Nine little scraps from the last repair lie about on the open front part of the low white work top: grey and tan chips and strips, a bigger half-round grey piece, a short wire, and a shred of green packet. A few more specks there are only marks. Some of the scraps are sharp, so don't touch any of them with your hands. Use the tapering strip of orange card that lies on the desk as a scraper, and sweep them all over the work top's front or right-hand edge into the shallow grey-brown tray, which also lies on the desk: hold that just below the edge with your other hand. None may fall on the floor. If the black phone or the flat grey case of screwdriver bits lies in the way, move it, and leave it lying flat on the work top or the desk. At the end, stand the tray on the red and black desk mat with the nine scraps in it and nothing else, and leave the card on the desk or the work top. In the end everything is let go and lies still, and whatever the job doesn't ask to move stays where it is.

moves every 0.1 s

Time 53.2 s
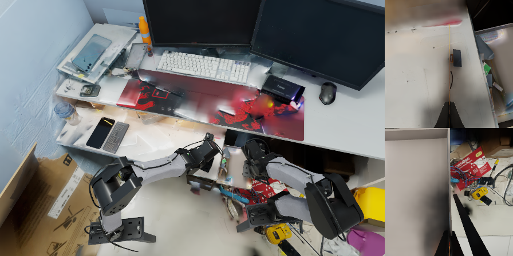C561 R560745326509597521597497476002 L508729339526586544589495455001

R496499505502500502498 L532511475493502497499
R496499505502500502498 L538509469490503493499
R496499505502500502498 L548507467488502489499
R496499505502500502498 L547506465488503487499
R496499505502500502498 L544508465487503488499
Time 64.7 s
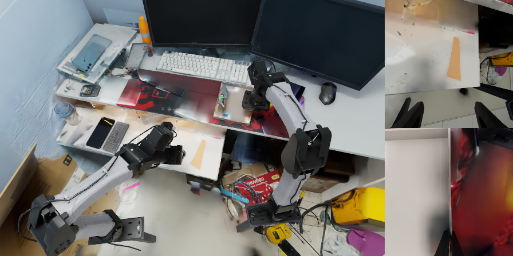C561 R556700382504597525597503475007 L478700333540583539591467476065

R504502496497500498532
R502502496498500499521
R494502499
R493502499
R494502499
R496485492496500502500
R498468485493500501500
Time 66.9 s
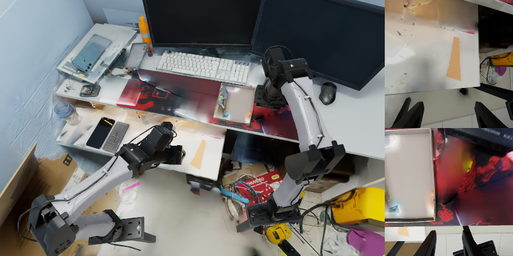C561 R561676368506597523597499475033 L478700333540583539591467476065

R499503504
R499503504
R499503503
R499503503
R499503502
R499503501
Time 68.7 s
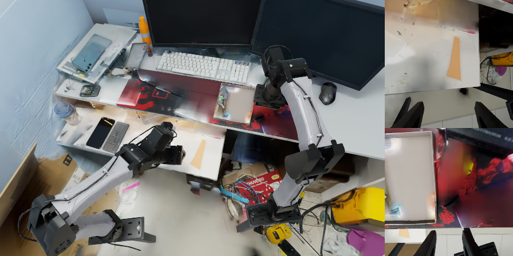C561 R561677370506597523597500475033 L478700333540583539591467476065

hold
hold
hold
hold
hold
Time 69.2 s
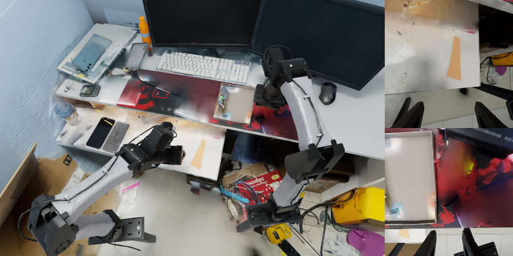C561 R561677370506597523597500475033 L478700333540583539591467476065

hold
hold
hold
hold
hold
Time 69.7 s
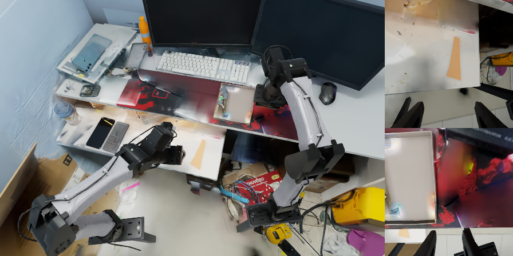C561 R561677370506597523597500475033 L478700333540583539591467476065

done
